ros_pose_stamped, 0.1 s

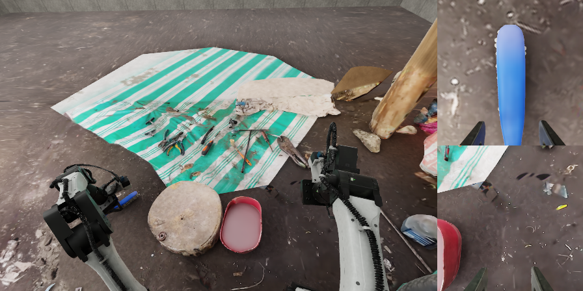R 264 -282 234, 45 -6 -89, -14 -99 -1, 40. L 393 417 34, 17 -27 -95, -82 -57 1, 50. Camera -41 4 813, 68 -3 -73, -7 -100 -3
right_pose: {position: {x: 0.2637, y: -0.2819, z: 0.2342}, orientation: {x: 0.969, y: -0.067, z: 0.235, w: 0.013}}
right_gripper: {position: 0.0404}
left_pose: {position: {x: 0.3932, y: 0.4168, z: 0.0335}, orientation: {x: 0.874, y: -0.460, z: 0.138, w: 0.079}}
left_gripper: {position: 0.0498}

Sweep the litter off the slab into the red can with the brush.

right_pose: {position: {x: 0.2640, y: -0.2819, z: 0.2345}, orientation: {x: 0.969, y: -0.067, z: 0.236, w: 0.013}}
right_gripper: {position: 0.0399}
left_pose: {position: {x: 0.3909, y: 0.4170, z: 0.0379}, orientation: {x: 0.874, y: -0.459, z: 0.135, w: 0.083}}
